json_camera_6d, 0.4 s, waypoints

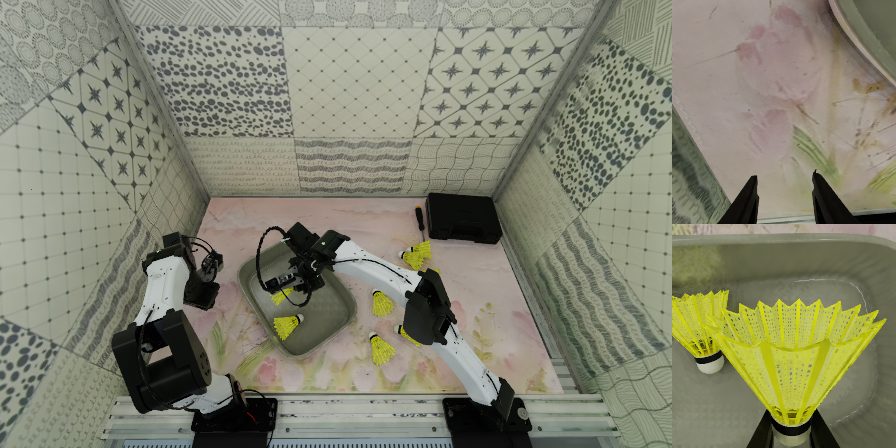R -113 174 863, -42 52 74, -46 -83 32, 24. L -360 215 819, -7 57 82, 96 25 -10, 37. Camera 878, 0 -63 -77
{"right": {"position": [-0.113, 0.174, 0.863], "rotation": [-0.781, 0.210, -0.588, -0.463, -0.827, 0.319], "gripper": 0.024}, "left": {"position": [-0.360, 0.215, 0.819], "rotation": [0.257, -0.781, 0.569, 0.964, 0.247, -0.096], "gripper": 0.037}}

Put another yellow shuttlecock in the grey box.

{"right": {"position": [-0.126, 0.205, 0.896], "rotation": [-0.763, 0.264, -0.590, -0.510, -0.806, 0.300], "gripper": 0.019}, "left": {"position": [-0.360, 0.215, 0.819], "rotation": [0.257, -0.781, 0.569, 0.964, 0.247, -0.096], "gripper": 0.038}}
